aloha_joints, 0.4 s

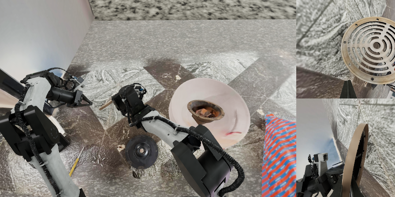R joints 38 117 77 12 -9 89, 439 146 123, 59 66 -47, -36 -31 -88, 9. L joints 21 138 121 -86 42 35, 434 279 80, 8 -69 -72, -17 -72 67, 0. Camera 96 -11 698, 51 -1 -86, -1 -100 0
[0.372, 2.417, 2.111, -1.505, 0.734, 0.610, 0.00, 0.663, 2.045, 1.339, 0.215, -0.151, 1.548, 0.10]

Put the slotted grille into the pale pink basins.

[0.371, 2.419, 2.121, -1.503, 0.738, 0.605, 0.00, 0.660, 2.042, 1.342, 0.211, -0.163, 1.546, 0.00]
